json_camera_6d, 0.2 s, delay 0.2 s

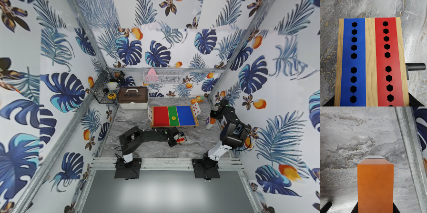R 508 102 916, 9 33 94, 96 23 -17, 29. L 123 305 844, 42 46 78, 29 75 -60, 64. Camera 899, 1 -63 -78
{"right": {"position": [0.508, 0.102, 0.916], "rotation": [0.269, -0.915, 0.301, 0.959, 0.226, -0.169], "gripper": 0.029}, "left": {"position": [0.123, 0.305, 0.844], "rotation": [0.860, -0.477, -0.181, 0.290, 0.749, -0.596], "gripper": 0.064}}

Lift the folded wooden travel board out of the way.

{"right": {"position": [0.508, 0.102, 0.916], "rotation": [0.267, -0.915, 0.302, 0.960, 0.225, -0.168], "gripper": 0.000}, "left": {"position": [0.250, 0.309, 0.842], "rotation": [0.770, -0.568, -0.292, 0.318, 0.737, -0.596], "gripper": 0.023}}
